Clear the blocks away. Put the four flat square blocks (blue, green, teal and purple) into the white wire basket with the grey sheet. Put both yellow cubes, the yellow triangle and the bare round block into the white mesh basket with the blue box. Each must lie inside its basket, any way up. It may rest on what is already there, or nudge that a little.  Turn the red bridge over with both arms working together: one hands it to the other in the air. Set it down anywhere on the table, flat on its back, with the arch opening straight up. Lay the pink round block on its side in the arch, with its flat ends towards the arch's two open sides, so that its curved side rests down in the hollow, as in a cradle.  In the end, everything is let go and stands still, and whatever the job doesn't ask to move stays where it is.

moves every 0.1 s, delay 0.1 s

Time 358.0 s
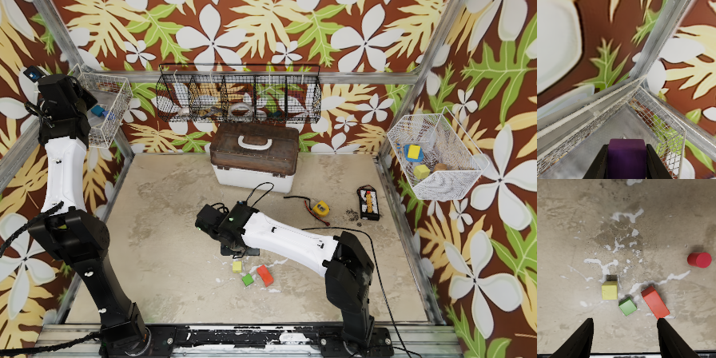C552 R481690335502596529600499497058 L358616428452517586577462551029

R485529487496498499500 L500469508513499501490
R491530489497499499500 L503475505510500501490
R494530491 L504476504509501501490
R497528491 L504477504508501501490
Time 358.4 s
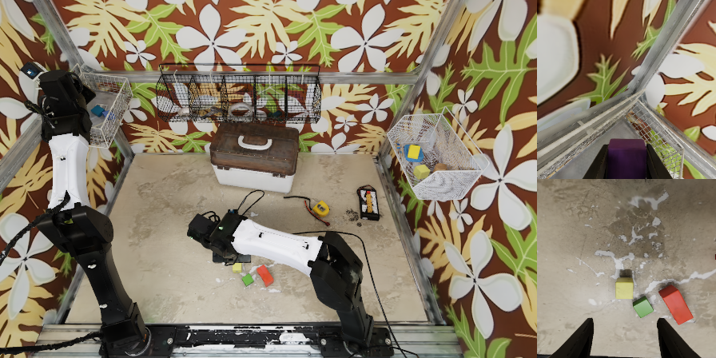C552 R475698333500596527600500500058 L356613432449512585575458551029

R498525493 L505478502507501501490
R501522494 L506480501507501501490
R503519494 L507482500506502501490
R504518494 L507481500506502501490
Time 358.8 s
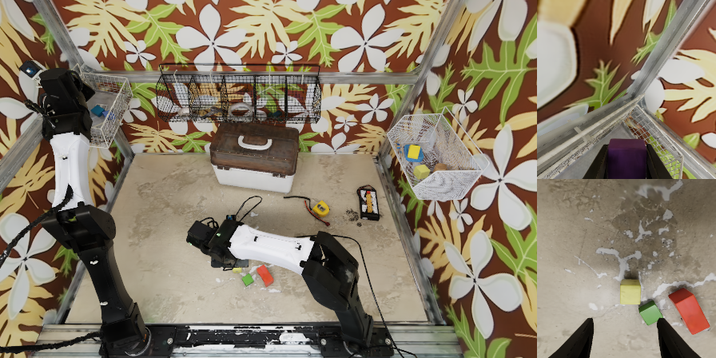C552 R473703332499596526600501500058 L355612433448510585574456551029

R505517494498500498500 L507481501506502502490
R505518494498500497500 L507481501506502502490
R506518494498500497500 L507481501506502502490
R506516494498500497500 L508480501506502502490
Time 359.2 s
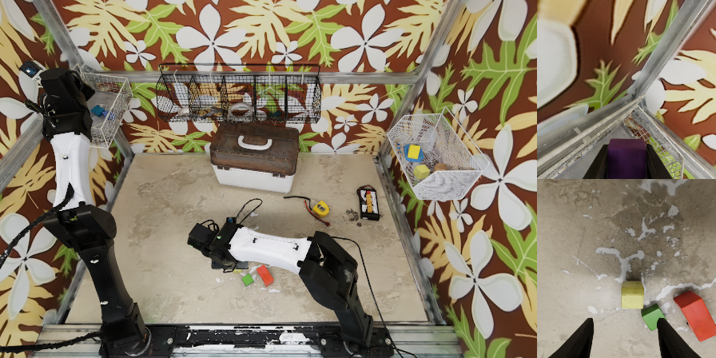C552 R472706332498596526600502500058 L355612433447510584574456551029

R507513494498500496500 L508479500506503502490
R507510495499500496500 L508481499506503502490
R507509495499500496500 L508482499505503502490
R507508495499500496500 L508482499505503502490
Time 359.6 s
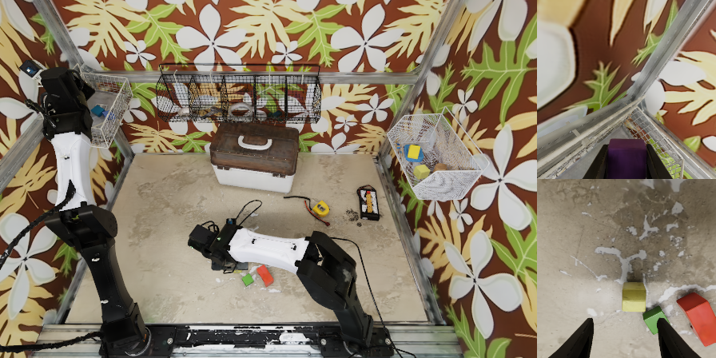C552 R472708332498597526600502500058 L355612434447510584574456551029

R508508495499500496500 L508480498506502502490
R508507495499500496500 L506483498505502502490
R506505496499500497500 L505487498504502501490
R504502498 L502489498503501501490
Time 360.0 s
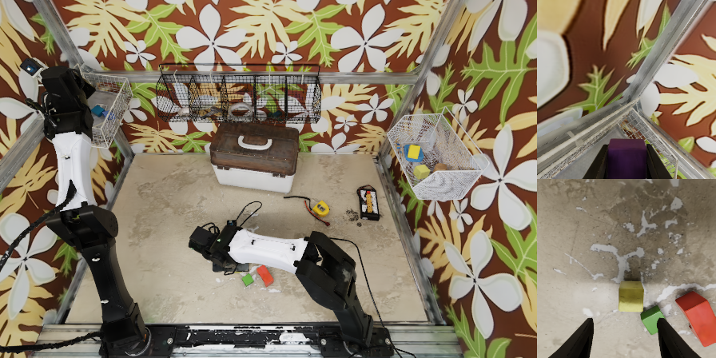C552 R473709331499597525600500501058 L356610434448508585574455550029

R503501499 L502491497
R503500499 L502492497
R503500500 L501496498
L501496498
